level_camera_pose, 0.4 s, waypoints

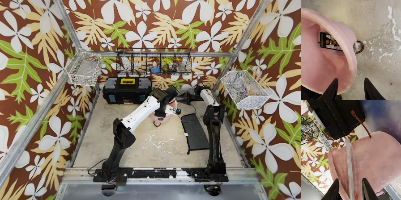R 225 754 624, -98 17 3, 14 86 -50, 32. L 71 680 444, 6 96 26, -20 27 -94, 41. Camera 894, 0 78 63, 100 0 0
R556688406402517503514586450032 L518670361506596526480527406041

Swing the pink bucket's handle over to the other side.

R556688406401517503513586450032 L519677363504597524480524405040
